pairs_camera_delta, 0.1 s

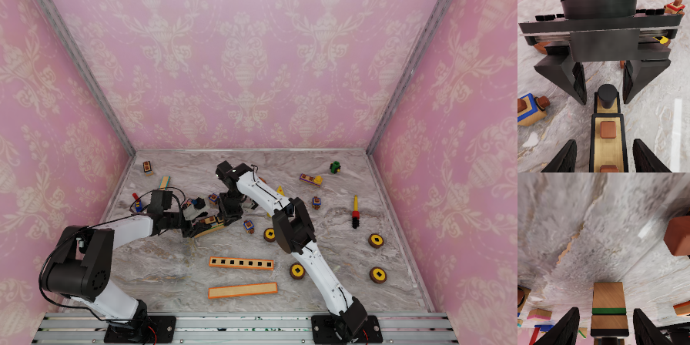R -131 174 942, -37 72 58, 38 69 -62, 53. L -193 177 907, 76 13 64, 38 72 -59, 53. Camera 872, -1 -64 -77

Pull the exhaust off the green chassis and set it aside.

R: position x=-6 y=-1 z=-6 rotation rx=+0.9 ry=-0.5 rz=+1.0 grip=+1 | L: position x=+4 y=+7 z=+10 rotation rx=-1.0 ry=-0.2 rz=-0.4 grip=-1
